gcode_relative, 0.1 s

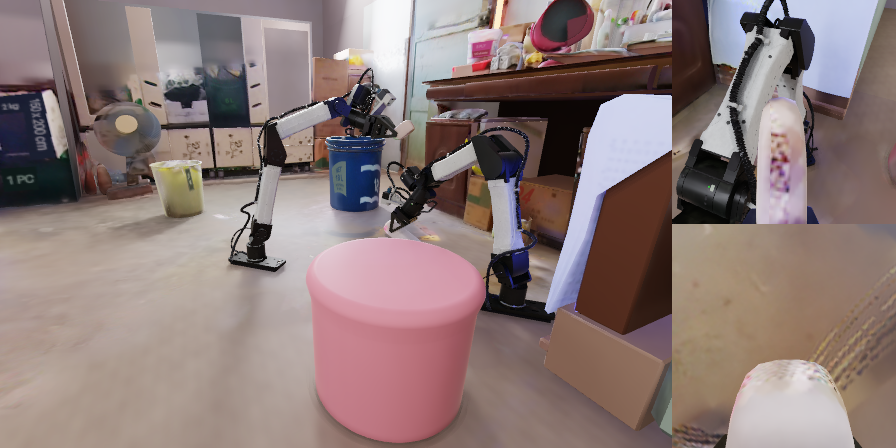R 261 -31 104, 14 53 -84, 96 -28 -1, 48. L 170 -30 443, -33 -91 -27, -94 34 1, 18. Camera -900 -239 512, 88 34 -32, 36 -93 0

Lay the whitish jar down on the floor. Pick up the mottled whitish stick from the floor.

T1 G91 G1 X-0.1 Y-0.5 Z-11.6 A-0.6 B0.0 C-0.1 S6.8
T2 G91 G1 X0.0 Y0.0 Z0.0 A0.0 B0.0 C0.0 S0.0
